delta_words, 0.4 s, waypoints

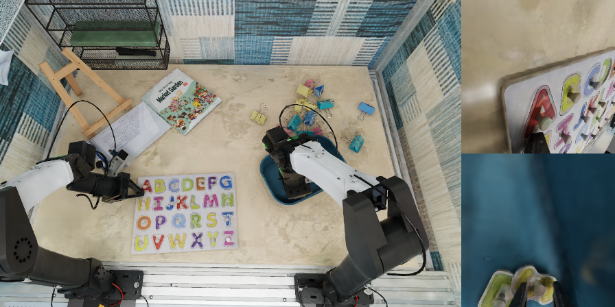R 190 765 217, 29 96 -6, 17 -11 -98, 20. L -280 773 206, 65 76 2, 76 -65 5, 0. Camera 791, -1 92 40, 100 1 0

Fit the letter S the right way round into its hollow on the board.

R away 1 tipaway 0 close 7 L left 8 down 12 near 5 tipnear 1 tipleft 4
